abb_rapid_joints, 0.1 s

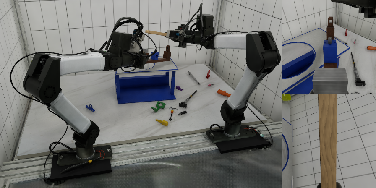R joints 14 70 56 10 -33 -74, 366 -122 343, 68 73 -7, 28 -18 94, 12. L joints -53 59 48 -4 -8 -2, 240 22 289, 67 -69 -27, -71 -70 1, 24. Camera -759 259 685, 85 -19 -49, -22 -98 0
T_ROB_R: MoveAbsJ [13.9,70.3,55.6,10.3,-32.9,-73.6], vmax, fine, tool0;
T_ROB_R: g_MoveTo 11.6;
T_ROB_L: MoveAbsJ [-52.7,59.3,47.7,-4.0,-7.7,-2.2], vmax, fine, tool0;
T_ROB_L: g_MoveTo 24.0;

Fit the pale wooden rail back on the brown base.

T_ROB_R: MoveAbsJ [12.7,72.6,57.1,16.8,-41.9,-79.6], vmax, fine, tool0;
T_ROB_R: g_MoveTo 0.0;
T_ROB_L: g_MoveTo 0.0;
